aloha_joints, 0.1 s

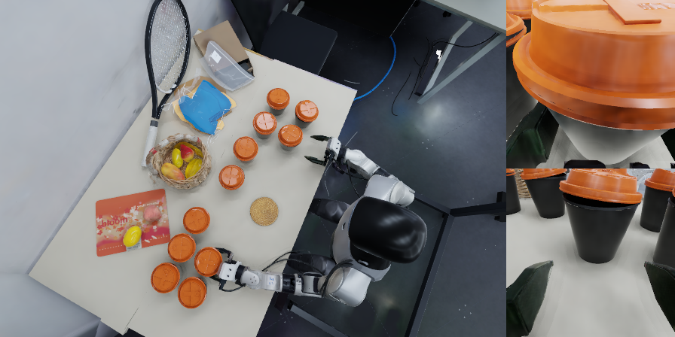R joints 27 -16 -21 -16 28 -6 28, 209 -270 46, 98 7 -18, 7 -100 0, 81. L joints -20 15 22 7 -7 14 -12, 382 258 36, 98 8 -19, 8 -100 1, 70. Camera 277 126 955, 11 -24 -96, -91 -41 0
[-0.355, 0.257, 0.389, 0.114, -0.131, 0.242, -0.214, 0.86, 0.469, -0.281, -0.373, -0.274, 0.488, -0.111, 0.483, 0.99]

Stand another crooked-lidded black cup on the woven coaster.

[-0.357, 0.256, 0.389, 0.113, -0.128, 0.231, -0.212, 0.73, 0.469, -0.281, -0.373, -0.274, 0.488, -0.111, 0.484, 1.00]
